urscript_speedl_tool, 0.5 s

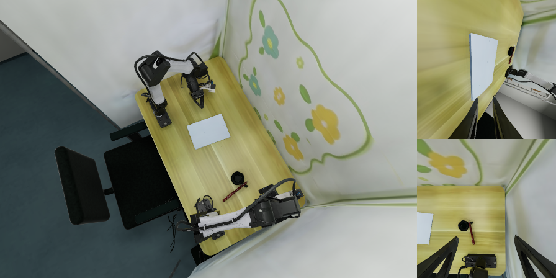R 269 1001 30, 41 88 22, 44 2 -90, 92. L -47 1229 544, 34 56 -75, 26 -83 -50, 22. Camera 1320, 0 96 28, 100 0 0

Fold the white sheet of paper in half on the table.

speedl(in_tool([0.000, 0.000, 0.000, 0.00, 0.00, 0.00]), a=5) # right
rq_move(0) # right
speedl(in_tool([0.002, 0.000, -0.001, 0.00, -0.01, 0.00]), a=5) # left
rq_move(195) # left
